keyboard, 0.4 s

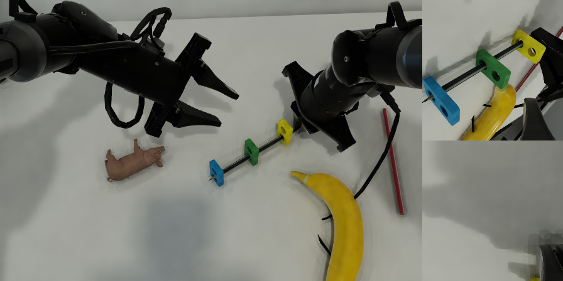R 124 565 387, -15 96 22, 52 27 -81, 6. L -5 479 361, 79 62 1, 52 -67 53, 39. Camera 587, -3 84 54, 100 4 0

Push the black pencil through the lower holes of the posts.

R> a3 s2 x6
